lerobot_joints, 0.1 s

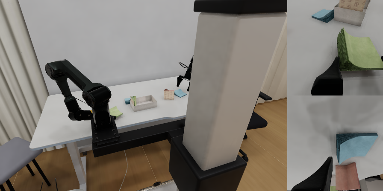R joints -18 149 -101 26 66 37, 403 -340 57, -17 47 -87, -94 -33 0, 99. L joints 36 155 -41 88 -63 25, 248 255 31, 40 -79 -47, -89 -46 2, 73. Camera -637 305 638, 84 -26 -48, -30 -95 -2
{"right_j1.pos": -17.8, "right_j2.pos": 149.1, "right_j3.pos": -101.5, "right_j4.pos": 26.4, "right_j5.pos": 65.6, "right_j6.pos": 36.7, "right_grip.pos": 99, "left_j1.pos": 35.6, "left_j2.pos": 155.1, "left_j3.pos": -40.6, "left_j4.pos": 87.9, "left_j5.pos": -63.4, "left_j6.pos": 25.0, "left_grip.pos": 73}

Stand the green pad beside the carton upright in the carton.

{"right_j1.pos": -17.8, "right_j2.pos": 149.1, "right_j3.pos": -101.5, "right_j4.pos": 26.4, "right_j5.pos": 65.6, "right_j6.pos": 36.7, "right_grip.pos": 100, "left_j1.pos": 29.5, "left_j2.pos": 149.1, "left_j3.pos": -34.6, "left_j4.pos": 77.6, "left_j5.pos": -64.6, "left_j6.pos": 16.3, "left_grip.pos": 33}
